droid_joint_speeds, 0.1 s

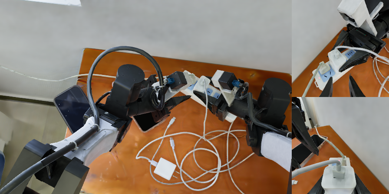R joints 1 122 53 37 -57 -28, 442 -75 59, 44 85 -28, 89 -46 1, 41. L joints -19 112 53 28 40 20, 410 -26 89, 41 -82 -40, -89 -45 1, 24. Camera 165 35 846, 28 4 -96, 13 -99 0

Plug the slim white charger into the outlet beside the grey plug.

[0.00, 0.00, 0.00, 0.00, 0.00, 0.00, 1.00, -0.09, 0.06, 0.13, 0.00, -0.10, -0.04, 0.75]
